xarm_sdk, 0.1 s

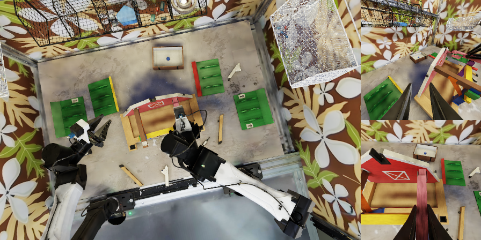R 301 -82 190, 71 5 -70, 6 -100 -1, 18. L 360 194 208, 66 -74 -17, -74 -67 7, 34. Camera 248 -70 867, 8 -2 -100, -21 -98 0
right.set_servo_cartesian([301.1, -82.3, 190.3, -179.5, -45.3, 3.0])
right.set_gripper_position(162)
left.set_servo_cartesian([360.4, 193.5, 208.0, 158.4, -79.4, -26.4])
left.set_gripper_position(314)

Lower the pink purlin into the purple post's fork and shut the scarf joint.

right.set_servo_cartesian([300.7, -84.4, 183.2, -180.1, -44.9, 3.6])
right.set_gripper_position(0)
left.set_servo_cartesian([360.4, 193.7, 208.1, 158.7, -79.4, -26.6])
